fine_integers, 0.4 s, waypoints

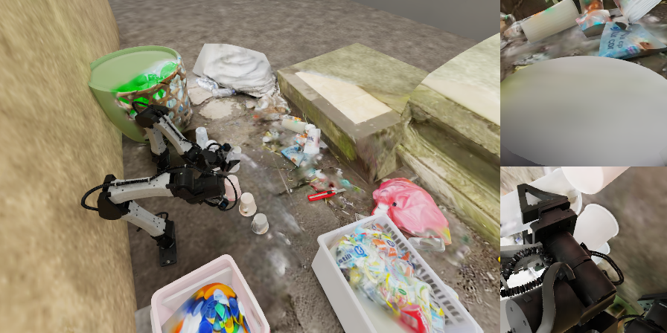R 233 -140 268, 29 70 -65, -71 -29 -64, 93. L 383 72 154, 91 32 -24, 28 -94 -18, 66. Camera 251 -718 1034, 17 62 -77, 96 -27 0
23337,-14008,26779,-20177,10662,966,9347,38270,7238,15401,-22438,-1696,-16961,6593

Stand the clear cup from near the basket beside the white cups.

23352,-14011,26774,-20171,10665,965,9372,31707,7427,14214,-21139,-5349,-20778,6408
